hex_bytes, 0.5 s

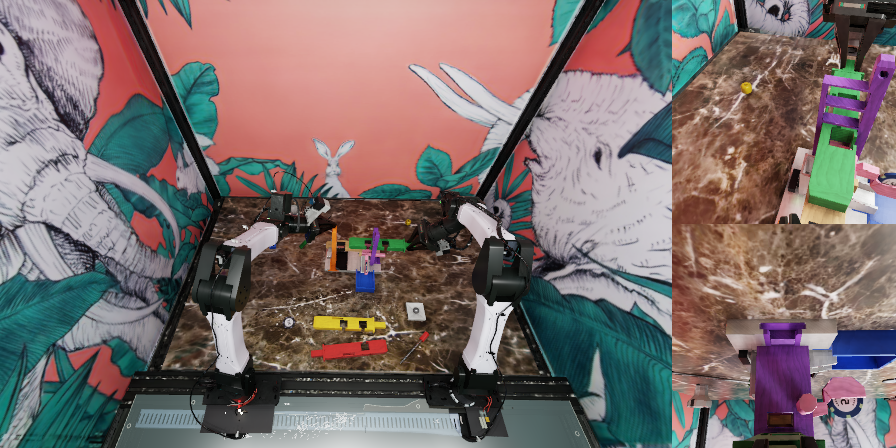R 263 759 543, -64 76 3, -5 0 -100, 16. L -5 691 572, 93 30 23, 24 0 -97, 0. Camera 874, 1 77 64, 100 -1 0

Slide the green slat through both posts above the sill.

7857FC865800800800DC1800800800800800800FFF
